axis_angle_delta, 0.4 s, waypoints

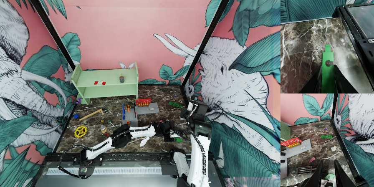R 244 -373 291, 74 -22 -64, -28 -96 1, 25. L 139 -339 18, -14 -71 -69, -98 18 2, 29. Camera -106 -46 891, 63 -2 -77, -1 -100 2

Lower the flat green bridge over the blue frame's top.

right rotation: -0.71 0.24 0.67 0.1; gripper: 2.6
left position: 0.0 0.1 3.3; gripper: 0.0
